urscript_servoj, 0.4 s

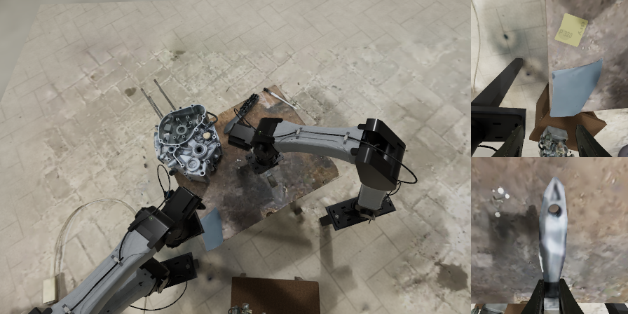R joints 49 108 81 -63 0 38, 224 -80 71, -1 -1 -100, 19 -98 1, 16. L joints -52 65 45 -68 3 -60, 97 201 94, -1 -6 -100, 13 -99 6, 55. Camera 1 31 865, 34 -4 -94, -30 -95 -7
servoj([0.8618, 1.8856, 1.4083, -1.1046, 0.0002, 0.6704]) # right
rq_move(211) # right
servoj([-0.9153, 1.1282, 0.7934, -1.1889, 0.0469, -1.0500]) # left
rq_move(104) # left

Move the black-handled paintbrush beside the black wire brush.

rq_move(253) # right
servoj([-0.8689, 1.1367, 0.8778, -1.2569, 0.0451, -0.9898]) # left
rq_move(102) # left
